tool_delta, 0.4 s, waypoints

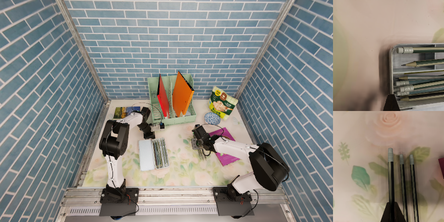R 208 832 416, -7 88 48, 99 0 14, 5. L -78 846 461, 40 91 -8, 18 -16 -97, 0. Camera 885, 1 77 64, 100 -1 0

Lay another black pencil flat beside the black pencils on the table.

R490504518502501497495 L492503510498497499500
